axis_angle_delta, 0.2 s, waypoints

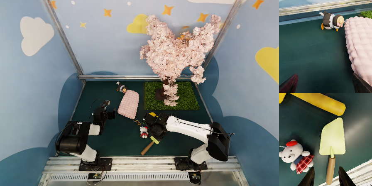R 156 -78 85, 9 2 -100, -68 -73 -7, 43. L 379 268 70, 90 -15 -41, -19 -98 -6, 93. Camera -130 42 875, 64 -2 -77, -1 -100 2

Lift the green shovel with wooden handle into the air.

right position: -2.0 0.4 0.4; rotation: -0.19 0.79 -0.58 7.0; gripper: 4.2
